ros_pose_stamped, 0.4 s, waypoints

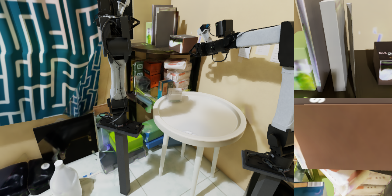R 397 62 776, 55 75 -36, 80 -59 -2, 60. L 346 389 914, 86 -51 -3, -51 -86 -8, 49. Camera -563 -47 987, 82 33 -47, 38 -93 1
right_pose: {position: {x: 0.3966, y: 0.0617, z: 0.7763}, orientation: {x: -0.739, y: -0.366, z: -0.501, w: 0.263}}
right_gripper: {position: 0.0604}
left_pose: {position: {x: 0.3461, y: 0.3889, z: 0.9137}, orientation: {x: 0.682, y: -0.218, z: 0.680, w: 0.157}}
left_gripper: {position: 0.0487}

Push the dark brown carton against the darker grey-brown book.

right_pose: {position: {x: 0.4021, y: 0.0667, z: 0.7880}, orientation: {x: -0.728, y: -0.357, z: -0.523, w: 0.263}}
right_gripper: {position: 0.0606}
left_pose: {position: {x: 0.3452, y: 0.3913, z: 0.8929}, orientation: {x: 0.703, y: -0.189, z: 0.659, w: 0.188}}
left_gripper: {position: 0.0492}
